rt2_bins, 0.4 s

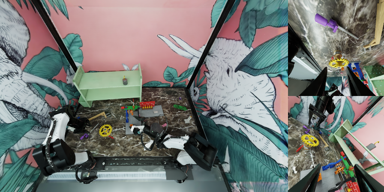R 227 15 189, 49 87 -4, 67 -35 66, 77. L 197 330 137, 6 -34 -94, 100 2 6, 44. Camera -106 -46 891, 63 -2 -77, -1 -100 2

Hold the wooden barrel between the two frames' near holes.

0 128 128 128 128 128 128 41 134 107 135 149 128 75 133
